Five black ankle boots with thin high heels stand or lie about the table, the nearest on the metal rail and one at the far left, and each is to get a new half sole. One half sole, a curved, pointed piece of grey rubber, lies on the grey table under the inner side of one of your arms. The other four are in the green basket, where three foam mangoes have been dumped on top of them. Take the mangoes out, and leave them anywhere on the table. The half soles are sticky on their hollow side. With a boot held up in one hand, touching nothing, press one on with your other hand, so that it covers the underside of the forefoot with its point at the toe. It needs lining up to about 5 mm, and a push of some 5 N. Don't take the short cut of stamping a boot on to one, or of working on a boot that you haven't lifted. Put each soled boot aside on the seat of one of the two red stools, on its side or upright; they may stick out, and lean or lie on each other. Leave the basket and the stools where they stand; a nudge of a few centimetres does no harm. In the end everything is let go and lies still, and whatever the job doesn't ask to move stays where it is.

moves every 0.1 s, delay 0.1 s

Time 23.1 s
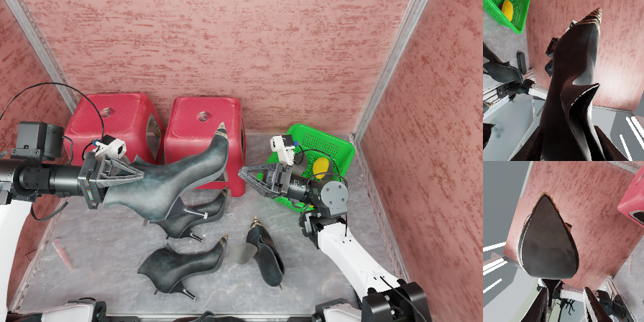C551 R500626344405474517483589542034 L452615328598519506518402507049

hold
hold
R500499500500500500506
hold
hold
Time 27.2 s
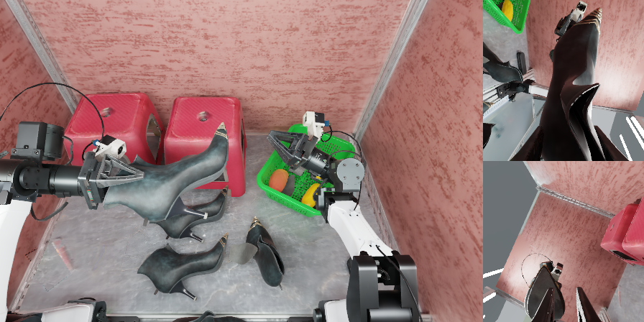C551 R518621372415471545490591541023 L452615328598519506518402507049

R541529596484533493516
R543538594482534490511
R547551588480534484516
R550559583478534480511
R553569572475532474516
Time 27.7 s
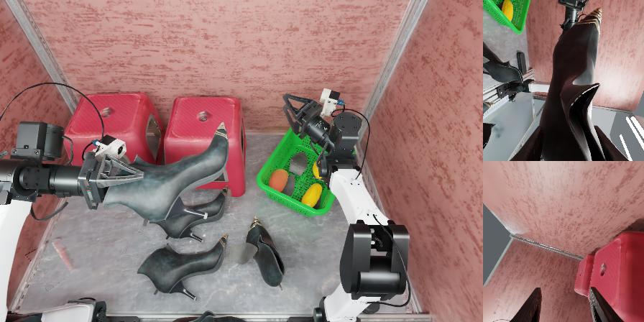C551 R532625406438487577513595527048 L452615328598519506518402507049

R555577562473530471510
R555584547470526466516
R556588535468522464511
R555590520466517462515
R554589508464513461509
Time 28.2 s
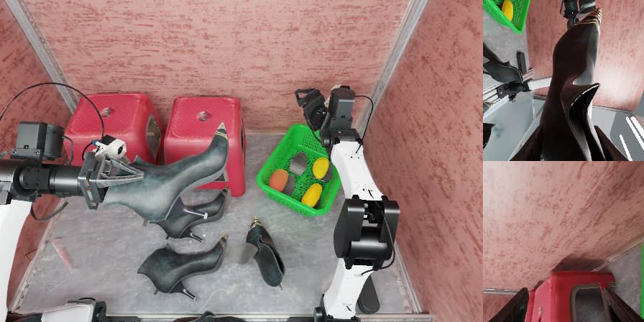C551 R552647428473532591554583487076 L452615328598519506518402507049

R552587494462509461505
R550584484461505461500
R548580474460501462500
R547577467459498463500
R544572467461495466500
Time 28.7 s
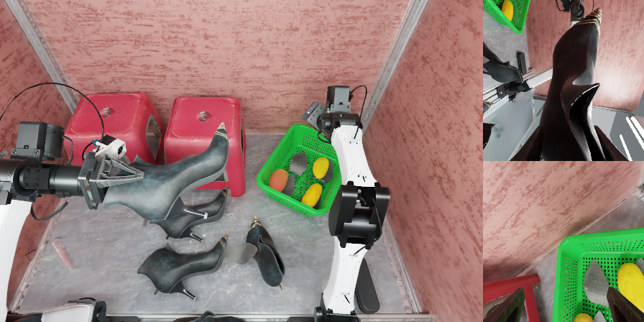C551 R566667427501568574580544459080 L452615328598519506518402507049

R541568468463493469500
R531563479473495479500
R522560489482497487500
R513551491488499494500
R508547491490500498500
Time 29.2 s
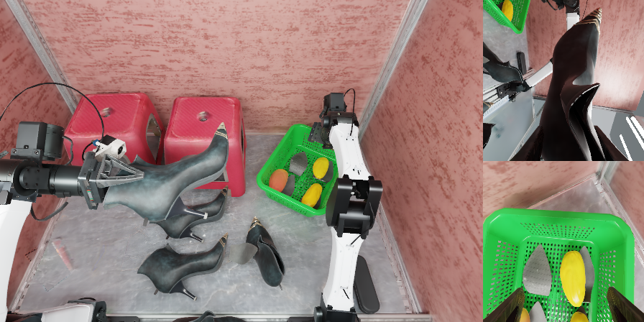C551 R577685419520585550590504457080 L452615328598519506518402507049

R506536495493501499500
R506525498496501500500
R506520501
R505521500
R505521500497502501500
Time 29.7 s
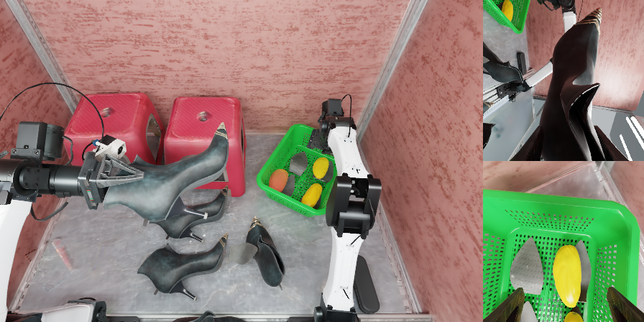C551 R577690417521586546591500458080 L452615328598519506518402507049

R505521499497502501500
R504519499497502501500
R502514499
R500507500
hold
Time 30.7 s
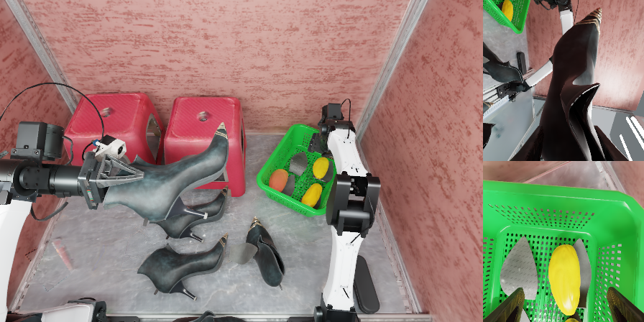C551 R578696417521588543590500457080 L452615328598519506518402507049

R498507485490495499500
R497510479484493499500
R496511477480491499500
R497509490486491499500
R498508500493492499500
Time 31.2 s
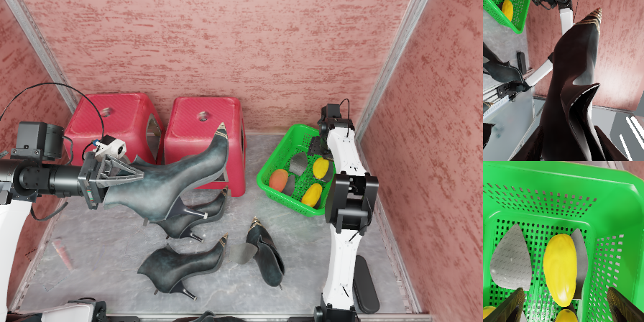C551 R578699414520592533592494461080 L452615328598519506518402507049

R499517502497494499500
R499524503499496500500
R499532501499497500500
R498535500
R498529501500498500500
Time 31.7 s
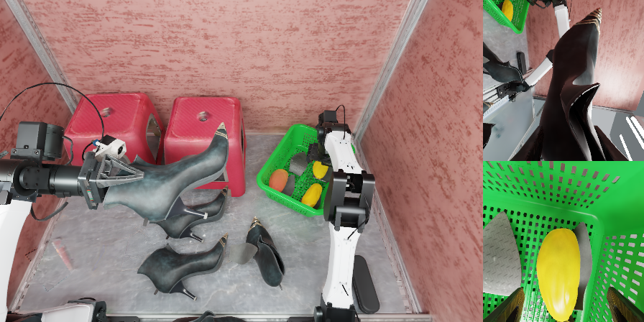C551 R578708413519594529593492464080 L452615328598519506518402507049

R498523502500498500500
R498514502
R498514499499498500500
R498511497498498500495
R498505498498498500495
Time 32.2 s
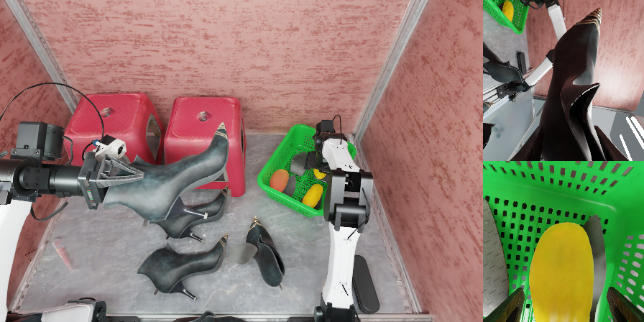C551 R578717412519594529593492464079 L452615328598519506518402507049

R498504499498498500493
R498504499498498500493
R498504499498498500493
R498503499498498500493
R498502499499498500493
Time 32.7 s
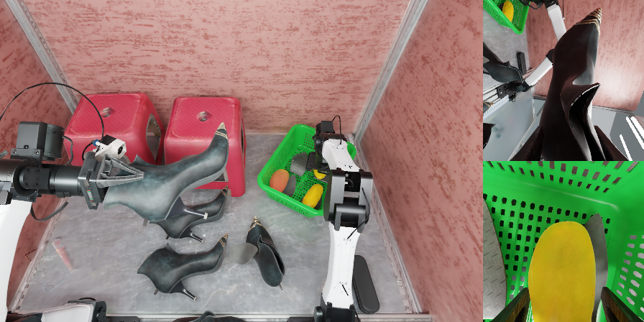C551 R578717412519594528593492465067 L452615328598519506518402507049

R498500499499498500493
R499499500500499500493
R499499499500499501493
R499499499500500501493
R499499500500500501493
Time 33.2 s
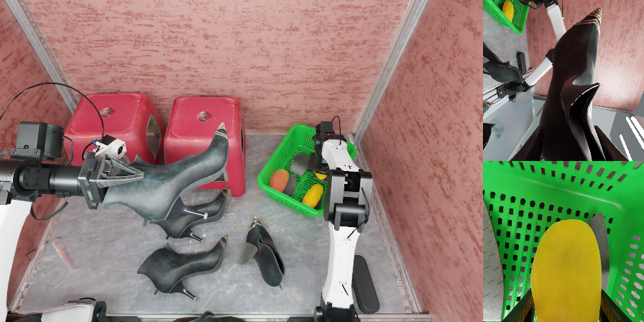C551 R578718412519594528594491466055 L452615328598519506518402507049

R499499500500500501493
R499499500500500501493
R499499500500500500493
R499499500500500500495
R500498499500500500495
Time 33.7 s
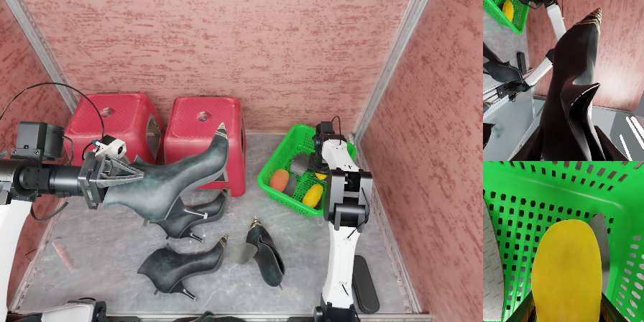C551 R578718412519594528594491466051 L452615328598519506518402507049

R500499499500500500506
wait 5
R500492494497500500500
R499485488494500501500
R499468486493500501500
R499454488494500501500
R499444490496499500500
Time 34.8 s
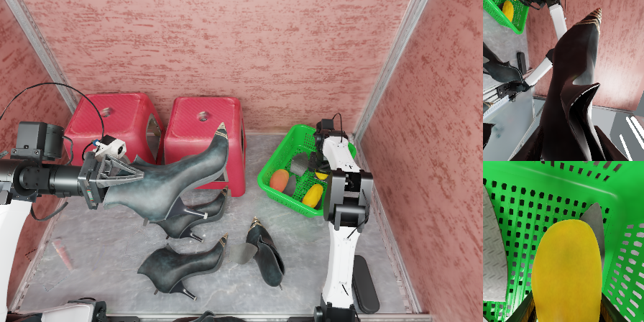C551 R577711409518596523594491467051 L452615328598519506518402507049

R499443488496498500500
R510444485499496500500
R521446485502493500500
R538459470502494500500
R549459458505495500500
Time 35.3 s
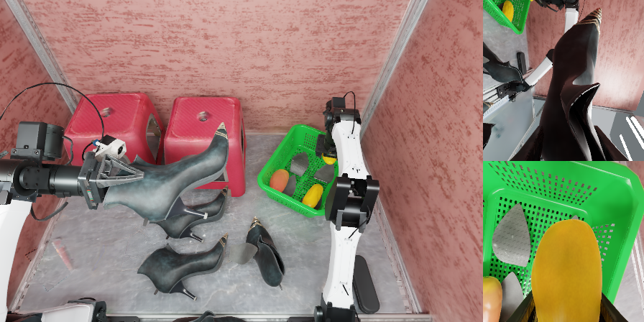C551 R582691407515596525595492471051 L452615328598519506518402507049

R547464448507496499500
R542470452510496497500
R534488459511496496500
R530504465511497496500
R529522473512499495500
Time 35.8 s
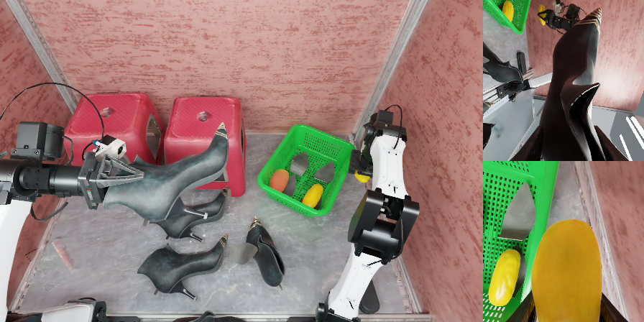C551 R598686380515596525595493470051 L452615328598519506518402507049

R531531481514501493500
R525541490512502493500
R518546496509502495500
R513540507508501495500
R510533511508500496500
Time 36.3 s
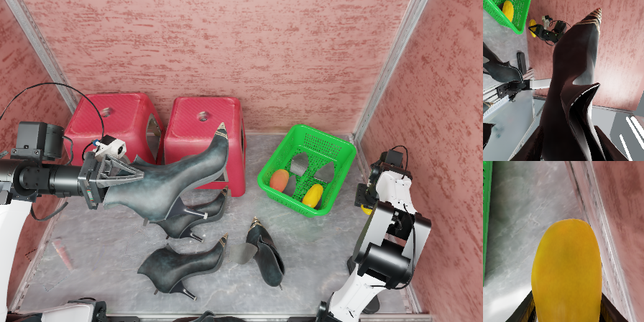C551 R604705367516596524594493466051 L452615328598519506518402507049

R509527513507500496500
R507528510505500497500
R504524505502500499500
R503518503
R504510504502500499530
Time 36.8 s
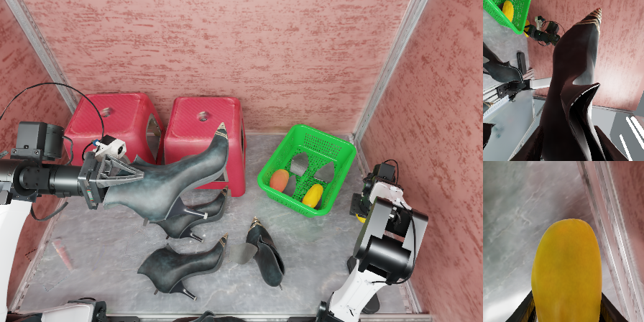C551 R604716367517595526594492466051 L452615328598519506518402507049

R504505505502500499530
R504504505502500499518
R503504504
R503503504
R503503504
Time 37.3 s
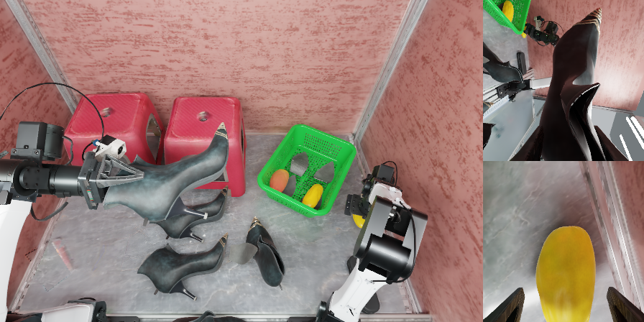C551 R604717367518595527594492466080 L452615328598519506518402507049

R503503503
R502503501
hold
hold
hold
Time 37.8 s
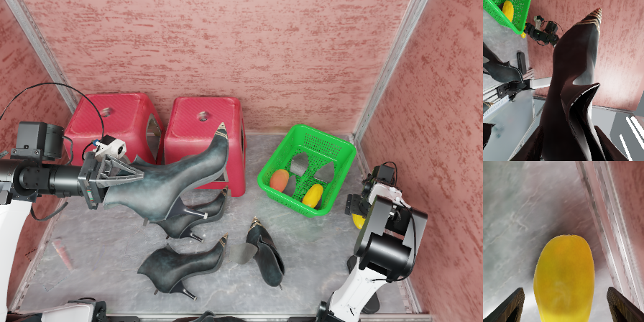C551 R605718368518594528594492466080 L452615328598519506518402507049

hold
R497493494497500502500
R493486488494500503500
R491468485493500504500
R492447488494500503500
R487424498497500502500
R480410504499500502500
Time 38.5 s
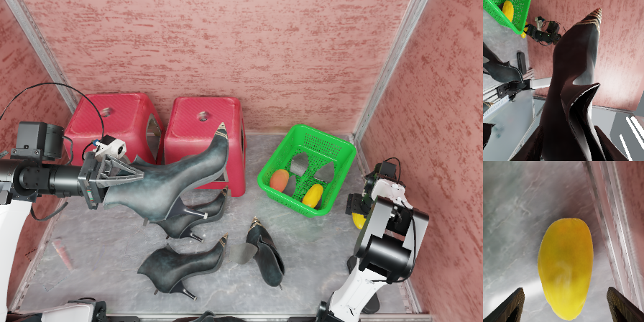C551 R603712365515597521594493467080 L452615328598519506518402507049

R472415523501502502500
R463426539502503503500
R456450554502504503500
R455474560500506504500
R450497560499508505500
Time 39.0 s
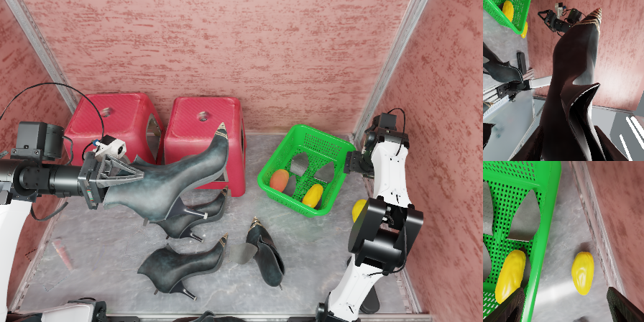C551 R594680386514593533595497468080 L452615328598519506518402507049

R449504561501510504500
R444511559504510503500
R442515558506511502500
R445524557509509502500
R449531558512508502500
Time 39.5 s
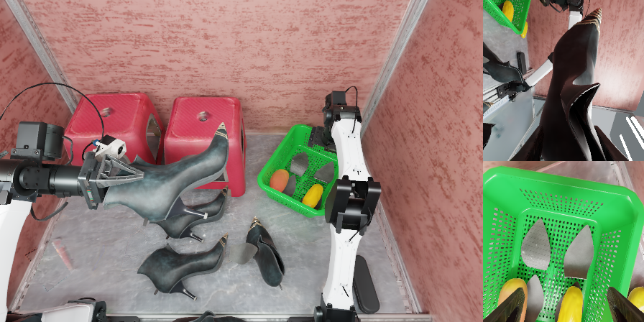C551 R571686415511592538593503465080 L452615328598519506518402507049

R468535537508506501500
R485533522506505499500
R497522506502504498500
R503512499501504498500
R502491502504503498500
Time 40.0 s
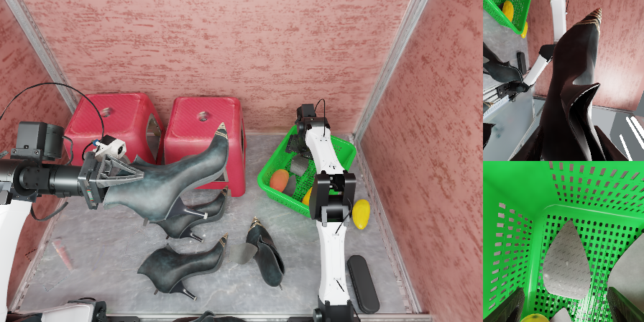C551 R559706423510593536593504463080 L452615328598519506518402507049

R502485504506503498500
R501479505506503498500
R501478504506503498500
R501476504506502498500
R502476504506502498500
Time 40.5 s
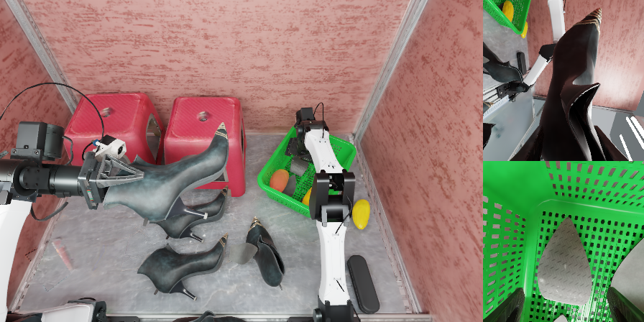C551 R559709423511593535592504462080 L452615328598519506518402507049

R502477503505502499500
R501482502504501499500
R500490501
R500497501
hold
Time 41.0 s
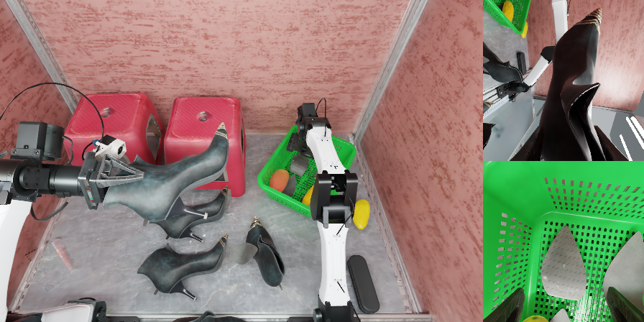C551 R560703424513591540592504460080 L452615328598519506518402507049

R499502501
R499502501
R499502501
R499502500
R499503500
R499504499
R499504500
R499504499
R499504499
R499504499
R499504499
R499503499
R499503499
R499503499
R499505503501501500500
R499507506503501500500
R498513507503501499500
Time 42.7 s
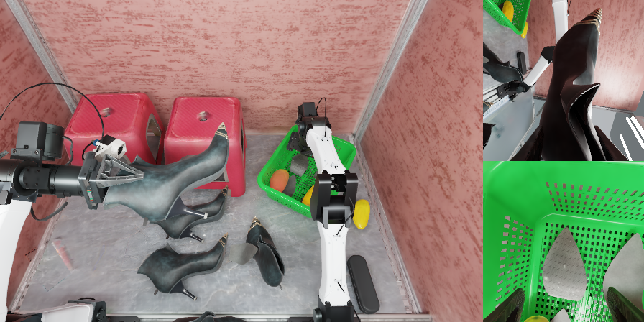C551 R560702424513590541592505460080 L452615328598519506518402507049

R498519506503502499500
R498520505503502499500
R498520504503502499500
R500517503503502499500
R501515504503502499500
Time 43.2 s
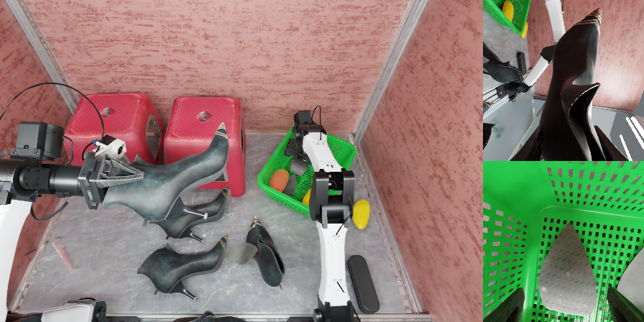C551 R559712424514591540592504460080 L452615328598519506518402507049

R502513503503502500500
R502512502
R502511500501501500500
R502506499
R501500501501501500495
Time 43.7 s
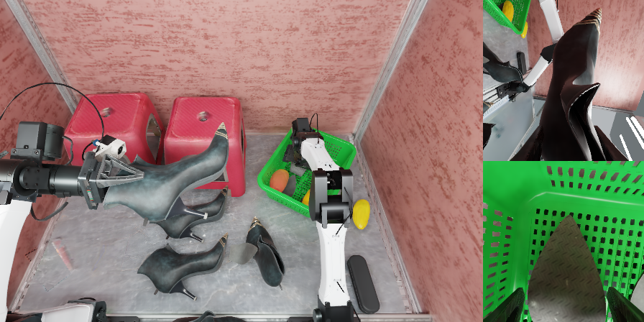C551 R559718424514591540592504460080 L452615328598519506518402507049

R501500500501501499495
R502499500501501499493
R502499500501501500493
R502499500501501500493
R502499500500501500493
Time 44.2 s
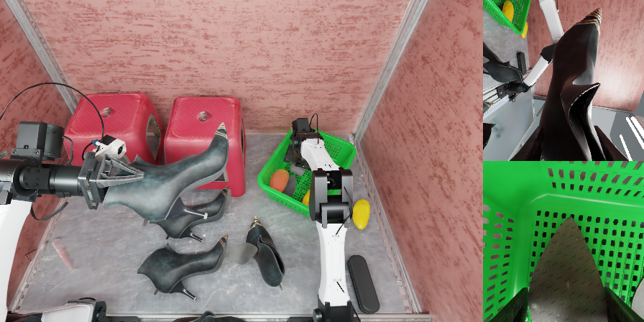C551 R559719424514590541592504460069 L452615328598519506518402507049

R501499499500501500493
R501499499500501500495
R501499499500501500495
R501499500500501500506
hold
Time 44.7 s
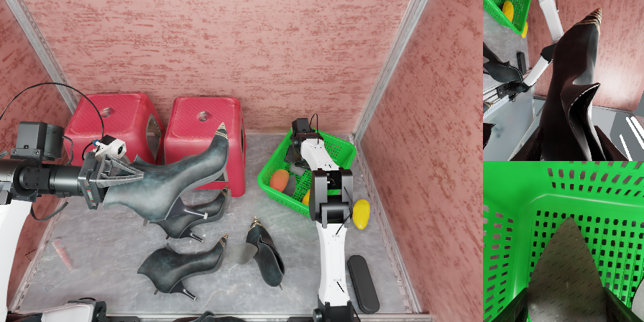C551 R559719424514590541591504460068 L452615328598519506518402507049

hold
hold
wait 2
R501493493497500499500
R501487487494500499500
R503466482492499498500
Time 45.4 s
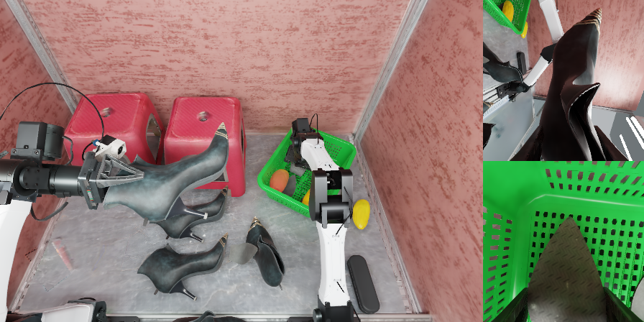C551 R559719424514590540591504459068 L452615328598519506518402507049

R504446480492498498500
R503424477497493498500
R503413469500489498500
R500415450500485498500
R496419439500482498500
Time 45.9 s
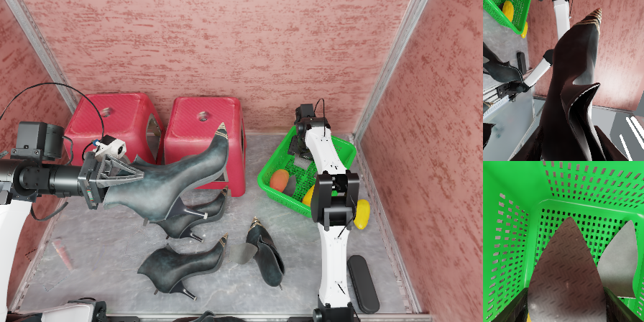C551 R559693416514591539594500465068 L452615328598519506518402507049

R494438425498480499500
R491453421497479499500
R489472416496478500500
R488481416497477500500
R487494414498476500500
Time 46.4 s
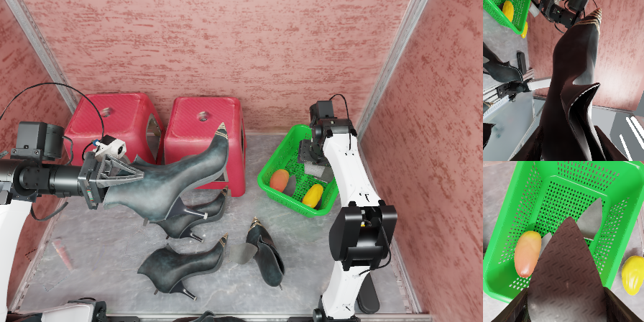C551 R558673387509591540599498483068 L452615328598519506518402507049

R486502415500476500500
R485516419501476501500
R484525426502475501500
R483538437504476501500
R483547445505476502500
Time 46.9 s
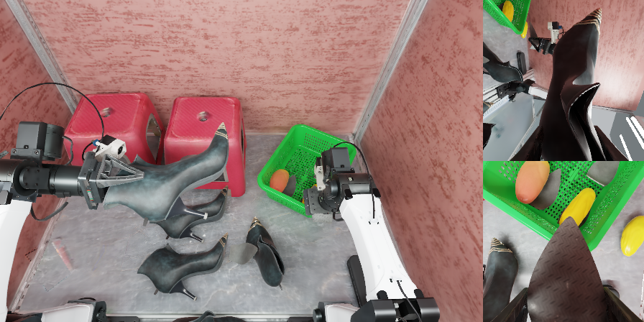C551 R555680346500592539599496510068 L452615328598519506518402507049

R484557462507479502500
R485561475509482502500
R487559488507487503500
R489554495505491503500
R491538505505494503500
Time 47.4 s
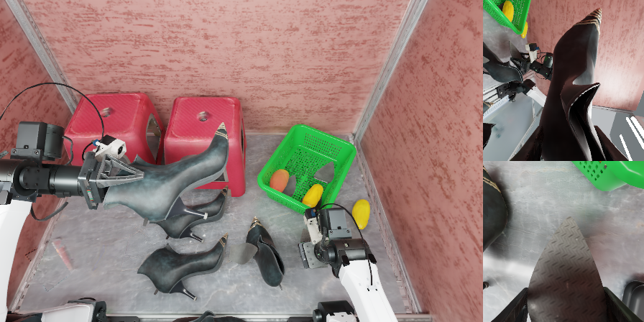C551 R553705329493592539597497525068 L452615328598519506518402507049

R492529510505495503500
R492520511505495503500
R492519508503496503500
R493515503502496502500
R493512501500496502500
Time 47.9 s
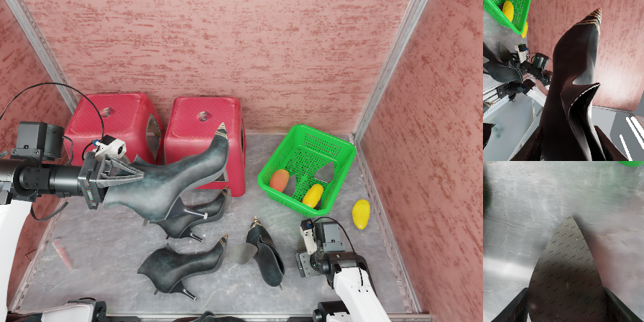C551 R552717328492592539596497527068 L452615328598519506518402507049

R494506501501496502516
R494502503501497502516
R494501502501497502510
R495501501500497502500
R495501500500497502500
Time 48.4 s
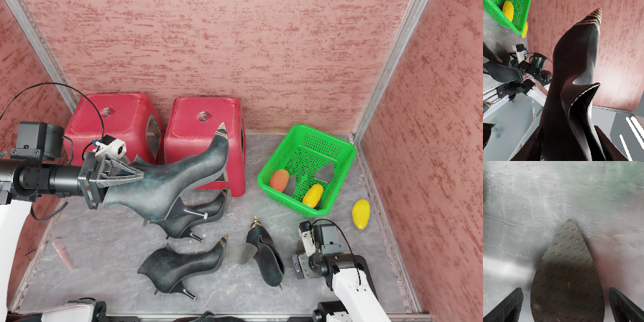C551 R552719328492591540596496527083 L452615328598519506518402507049

R495501500500497502500
R495502500500498502500
R496502500
R497502499
R499500500
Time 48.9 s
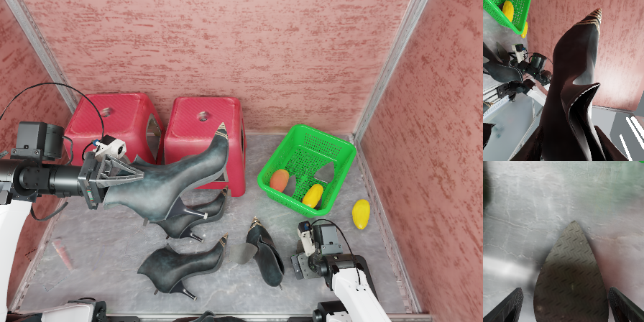C551 R551720328490591540596498529083 L452615328598519506518402507049

hold
hold
hold
hold
R501500498496500500500
R502501496492501499500
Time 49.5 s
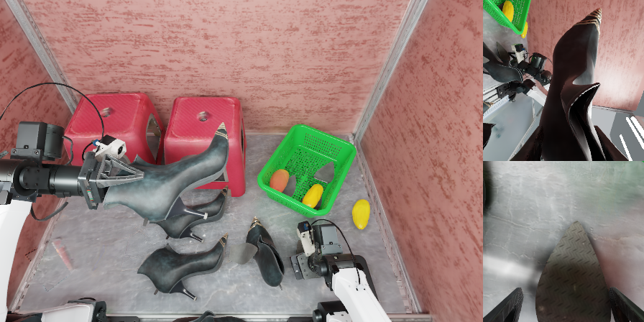C551 R550720328489591539595498530083 L452615328598519506518402507049

R502500496486501499500
R503495499484502498500
R503492502482502498500
R504492500481502497500
R505493498481503497500
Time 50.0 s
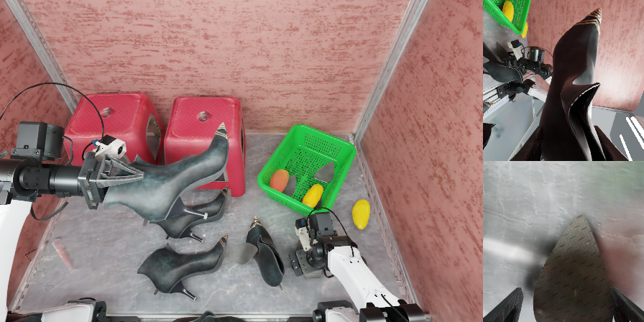C551 R550721328491597521595503530083 L452615328598519506518402507049

R505493497480503497500
R506494497482503497500
R506494498484503497500
R506495498489503497500
R505496499492503497500
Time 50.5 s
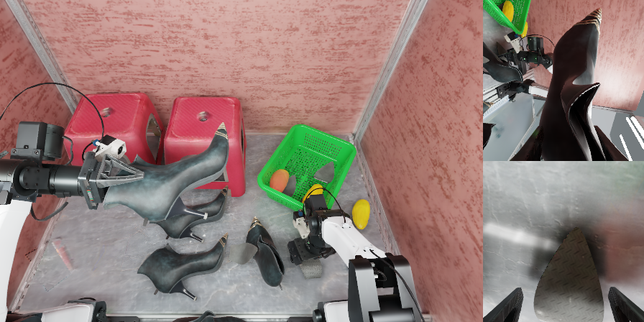C551 R550720331492600503596507528083 L452615328598519506518402507049

R505496497494502498500
R505496496495502498500
R505496495496502498500
R505496495497502498500
R505496496497503498500
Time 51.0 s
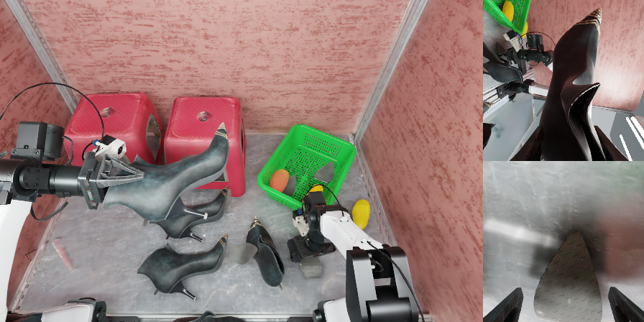C551 R550720332493600500596507528083 L452615328598519506518402507049

R505496496497502498500
R505497497497502498500
R503498498
R502500498
R501500498
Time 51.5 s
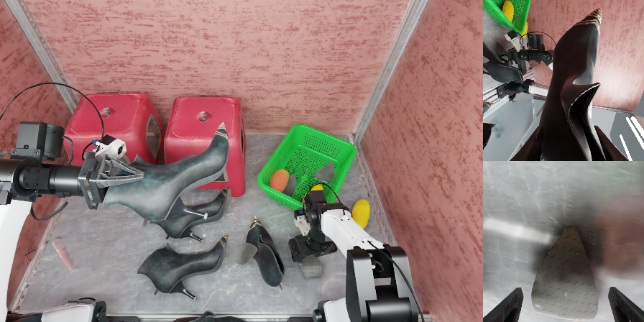C551 R552719331494600497596506526083 L452615328598519506518402507049

hold
hold
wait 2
R500501502
R500502503501500499500
R499502502
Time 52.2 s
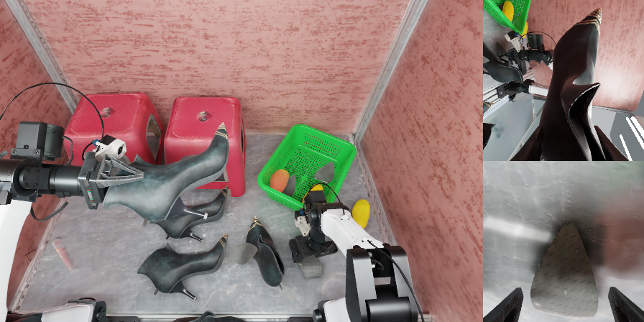C551 R552719330495600496596506526083 L452615328598519506518402507049

R499501502
R499501503
R499501502
R499501502
R499501502
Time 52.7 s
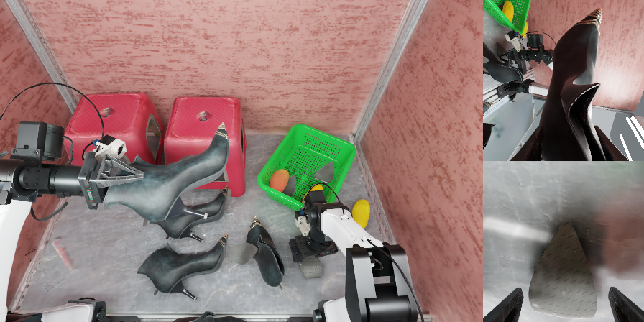C551 R552719331495600496597505525083 L452615328598519506518402507049

hold
hold
hold
R499501498
R499501498
